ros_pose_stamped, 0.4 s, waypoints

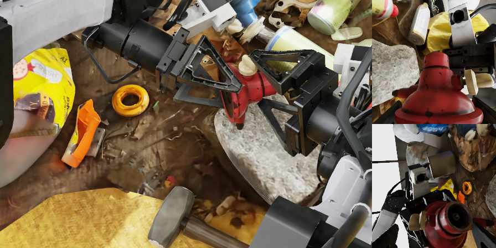R 408 -56 203, 35 92 -19, -8 -17 -98, 92. L 390 -10 180, -7 -96 -28, -22 -26 94, 85. Camera 55 -174 781, 40 28 -87, 41 -90 -10
right_pose: {position: {x: 0.4082, y: -0.0557, z: 0.2026}, orientation: {x: -0.756, y: 0.145, z: -0.110, w: 0.629}}
right_gripper: {position: 0.0915}
left_pose: {position: {x: 0.3904, y: -0.0099, z: 0.1800}, orientation: {x: 0.792, y: -0.108, z: 0.038, w: 0.599}}
left_gripper: {position: 0.0845}

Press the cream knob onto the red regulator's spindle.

right_pose: {position: {x: 0.4123, y: -0.0435, z: 0.1963}, orientation: {x: -0.760, y: 0.154, z: -0.105, w: 0.623}}
left_pose: {position: {x: 0.3906, y: -0.0100, z: 0.1795}, orientation: {x: 0.792, y: -0.104, z: 0.034, w: 0.601}}
left_gripper: {position: 0.0432}
